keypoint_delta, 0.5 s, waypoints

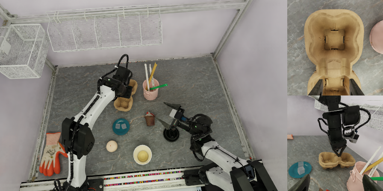R 74 687 248, -87 -2 50, 49 -22 84, 78. L -122 792 402, 8 94 34, 97 0 -23, 39. Camera 895, -2 90 43, 100 2 0

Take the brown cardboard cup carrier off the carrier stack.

R493495498501494491489492486 L500501500495501500504501498
